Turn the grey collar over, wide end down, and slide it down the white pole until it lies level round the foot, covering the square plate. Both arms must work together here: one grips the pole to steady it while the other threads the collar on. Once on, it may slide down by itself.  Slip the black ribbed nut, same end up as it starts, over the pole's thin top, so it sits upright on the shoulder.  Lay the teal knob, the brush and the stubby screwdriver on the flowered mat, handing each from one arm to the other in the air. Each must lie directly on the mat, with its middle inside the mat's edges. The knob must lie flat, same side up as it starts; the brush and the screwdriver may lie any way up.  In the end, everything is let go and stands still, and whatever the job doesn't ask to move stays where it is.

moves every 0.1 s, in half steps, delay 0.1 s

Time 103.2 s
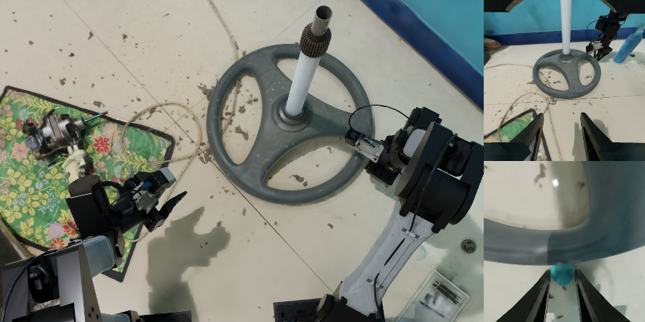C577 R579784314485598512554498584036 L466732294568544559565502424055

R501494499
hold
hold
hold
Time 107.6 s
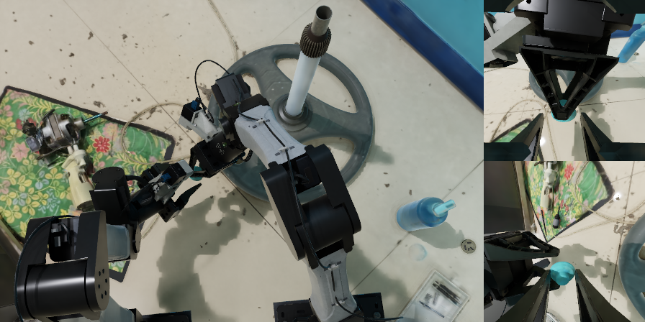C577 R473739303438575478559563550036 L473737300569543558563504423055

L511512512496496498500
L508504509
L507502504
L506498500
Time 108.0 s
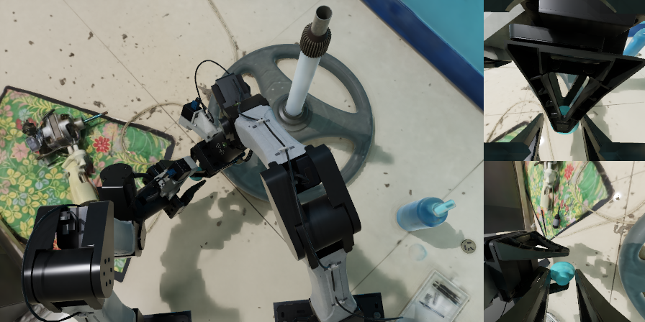C577 R473739303438575478559563550036 L475739301568544558564503423055

L504496499
L501496499
L501496499
L503496497
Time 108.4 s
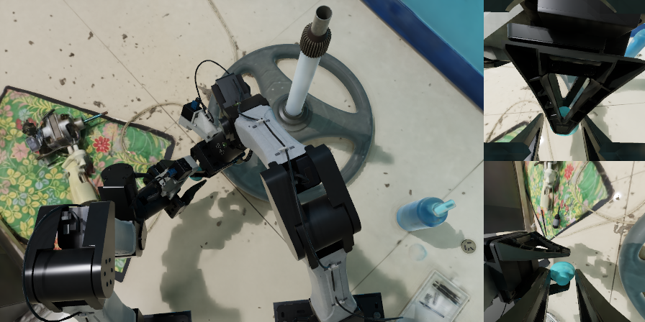C577 R473739303438575478559563550036 L475739301568544559564503423055

L501496499
L501496499
L503496497
L503496497
L502498496
L502498496
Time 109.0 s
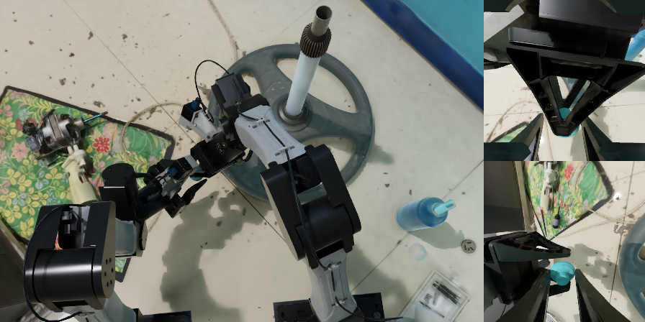C577 R473739303438575478559563550036 L476739302568544559565503424055

hold
hold
hold
hold
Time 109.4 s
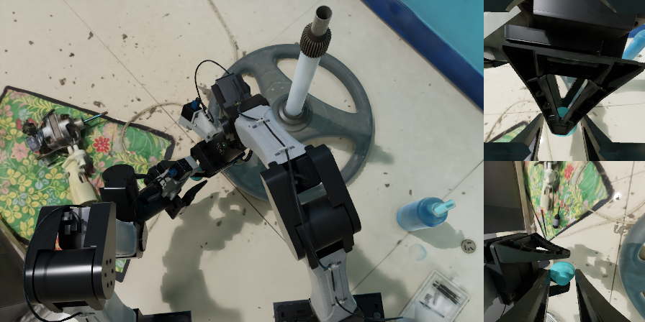C577 R473739303438575478559563550036 L476739301568544559565502424055

hold
hold
hold
L500500500499500499490
L500500500499500499490
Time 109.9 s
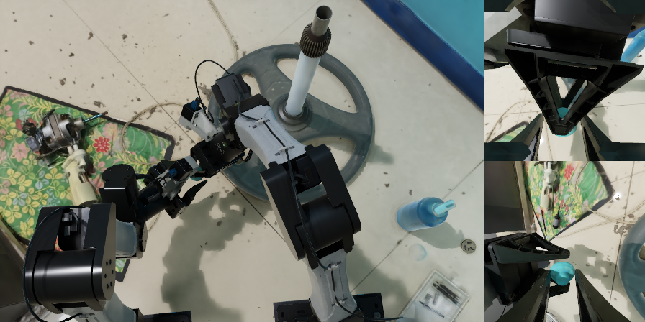C577 R473739303438575478559563550036 L476738301568544559565503424055

L501500501500500500460
L501500501500500500460
L500500503500500500465
L500500503500500500465
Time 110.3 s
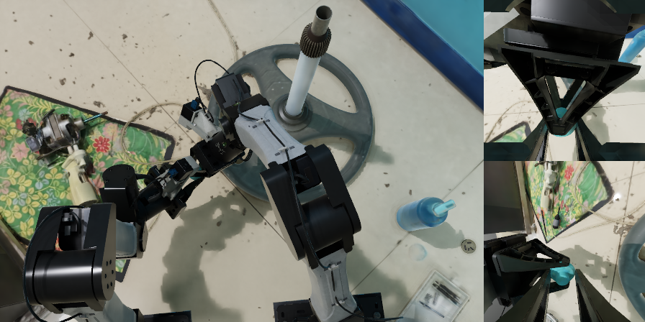C577 R473739303438575479559563551036 L476738301568544559565502424035

L500500503500500500465
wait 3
R501500499500500500516
R501500499500500500516
R515476508500500500514 L489514497
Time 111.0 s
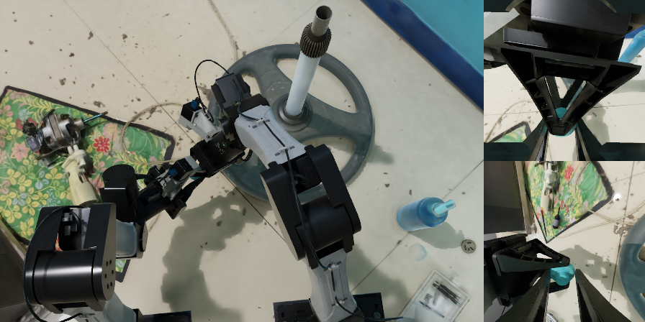C577 R473739303438575479559563551044 L476738301568544559565502424035

R529452516501500501500 L478528494
R546426531507498502500 L460548502491478505490
R562406551514500506500 L447562511481458509490
R561404553518498508500 L434568521474430511490
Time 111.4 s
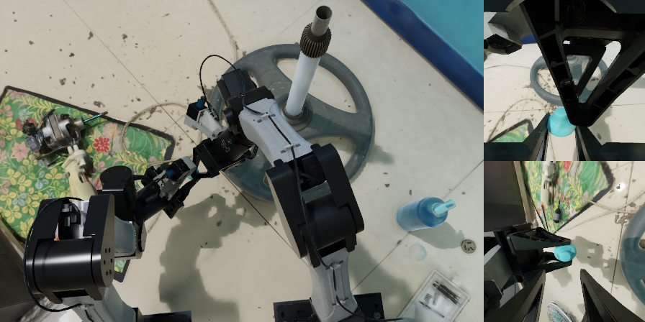C577 R478735302440575473561565545051 L473741303564544562568504427035

R554408551521496508500 L422576522466410510490
R531434536521494508500 L415580517464396506490
R518456525520494506500 L405578516470388506490
R508468514515496505500 L395576508479382504490
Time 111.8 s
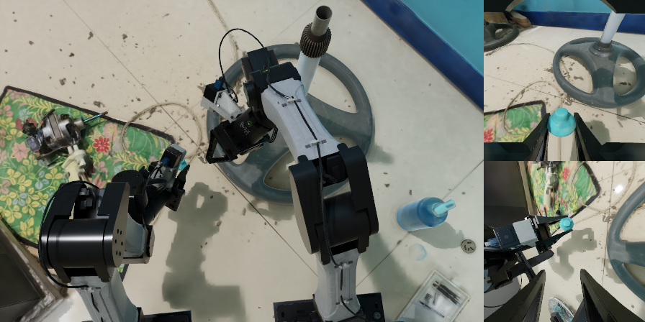C577 R485726308439575474561565546051 L465748309535553577591503458035

R507470513515498505500 L391572504487380507490
R505470514513498505500 L387562502500378506490
R507470513513498505500 L384552499511378509490
R505474511511500503500 L383548487521380511490
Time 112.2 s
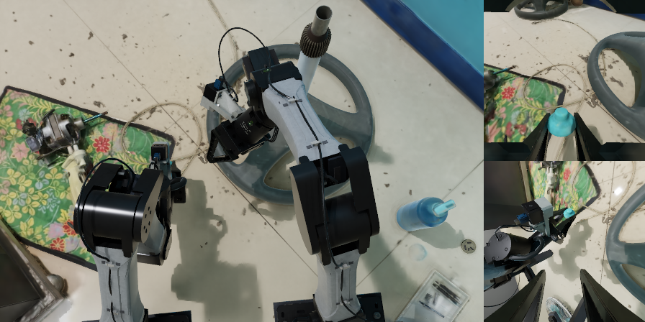C577 R485725308439575475560564548051 L455759311491558581600504509035

R504482510508500503500 L383542478529382511490
R501492504 L392538467538390514490
L399534460541396517490
L422542458531422515490
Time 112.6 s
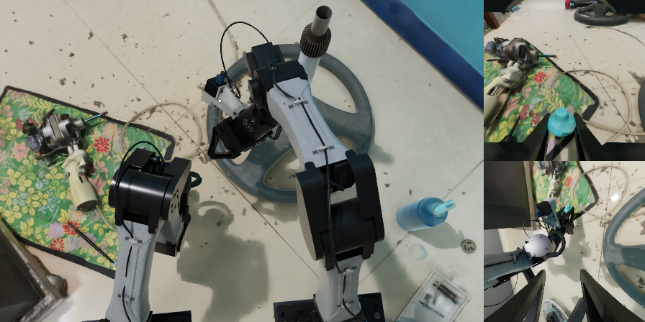C577 R486722309438575478558563551051 L443767312448547571581502558035

L442546461524446513490
L459546465512468510490
L473544468504480510490
L481526474500488508490
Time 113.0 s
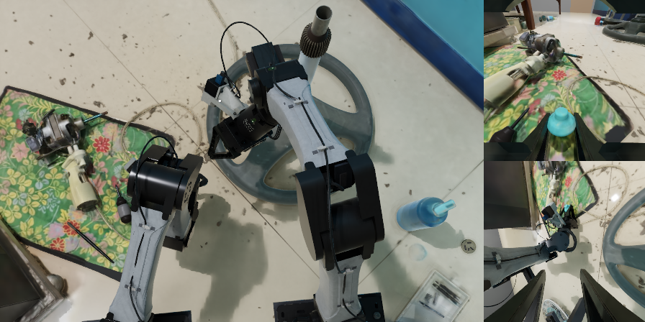C577 R486722309438575478558563551051 L436774309430536561565497576035

L484516477498492507490
L485508478497492506490
L487510477497494506490
L487510477496494507490
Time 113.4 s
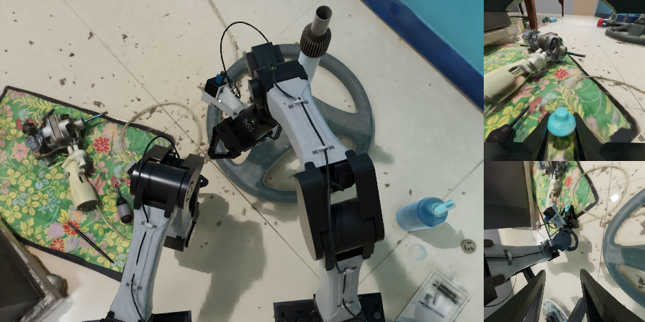C577 R486722309438575478558563551051 L436776309428535560563495578035

L487510477494494505490
L488508481494496505490
L492506488
L495506491
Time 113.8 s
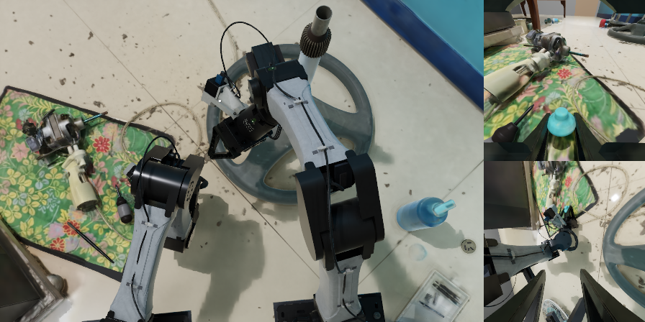C577 R486722309438575478558563551051 L435776307427534559562497579035

L497504494
hold
hold
L499500499500500500534
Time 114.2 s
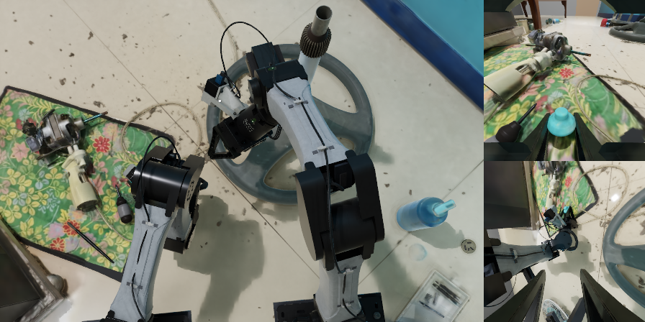C577 R486722309438575478558563551051 L435777307426534558561498579035

L501500499500500500534
L501500499500500500528
L503498497
L513484490
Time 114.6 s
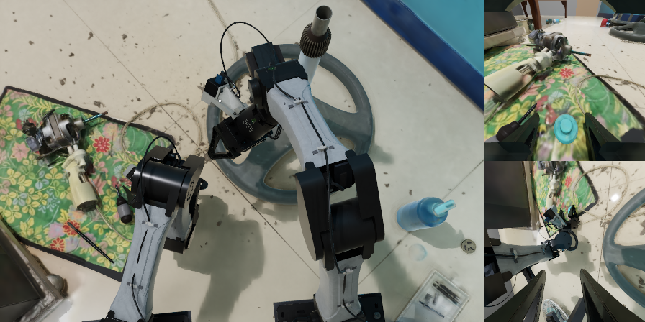C577 R486722309438575478558563551051 L435777307426534558561498579068

L523468484
L527430482
L528392495513498496500
L524376505519496493500
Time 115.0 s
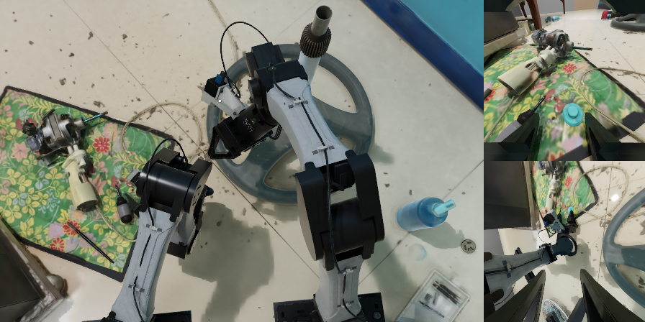C577 R486722309438575478558563551051 L437774302426536556562506578068

L523380504517496492500
L514420503514496495500
L510452507516498493500
L504478504510498496500
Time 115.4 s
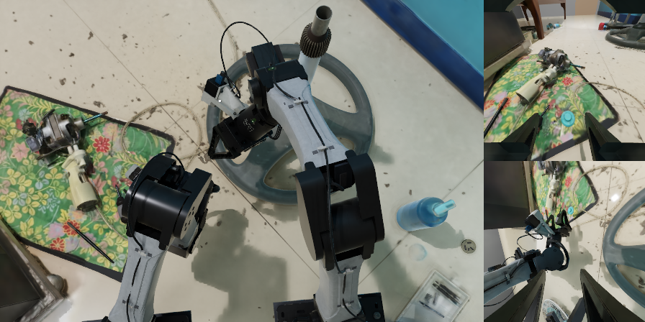C577 R486722309438575478558563551051 L440759302426535557562502579068

L503484503507500496500
L505482506507500496500
L505482506507500496500
L505484509507500496500
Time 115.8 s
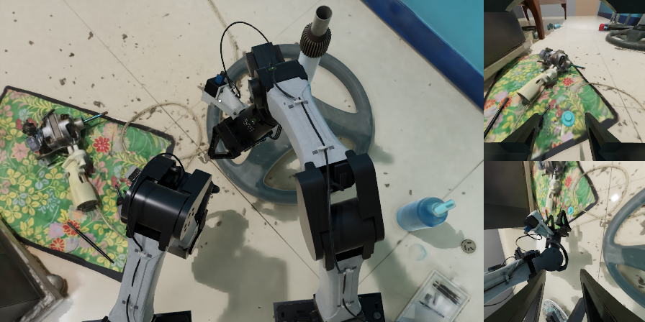C577 R486722309438575478558563551051 L440758301426535557561501579068

L503490506
L501496501
hold
L503498503
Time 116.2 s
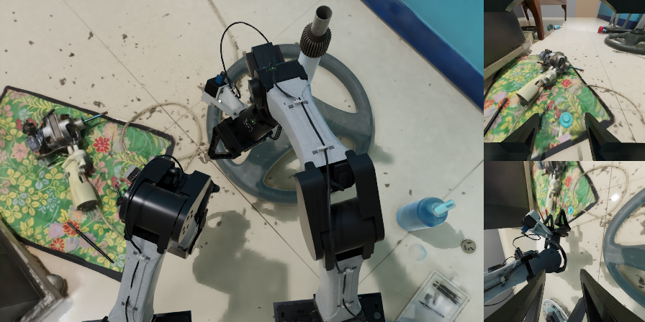C577 R486722309438575478558563551051 L440757301426534558561499579068

hold
hold
hold
hold
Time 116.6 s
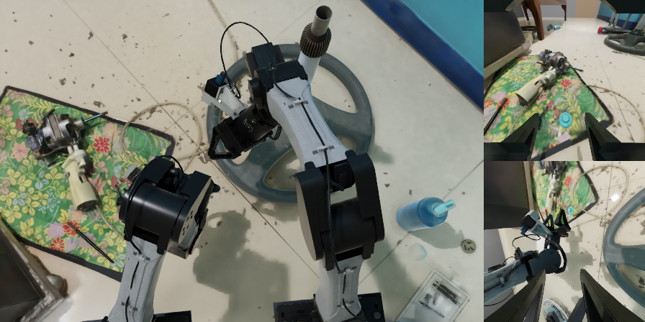C577 R486722309438575478558563551051 L440757302426534558561498579068

hold
hold
hold
hold
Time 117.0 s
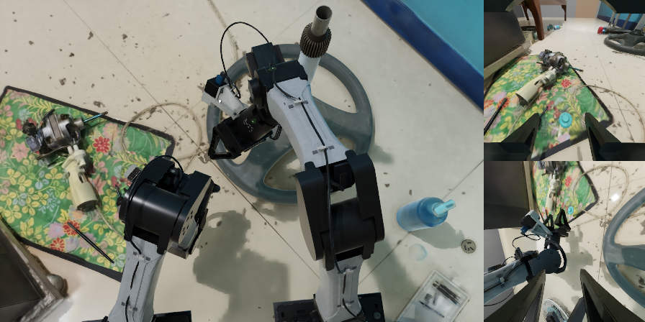C577 R486722309438575478558563551051 L440757302426534558561498579068

hold
hold
hold
hold
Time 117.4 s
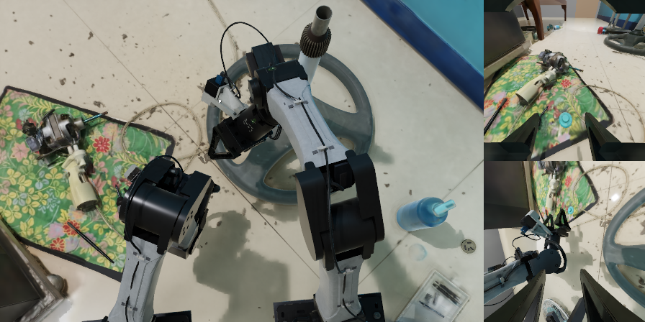C577 R486722309438575478558563551051 L440757302426534558561498579068

done
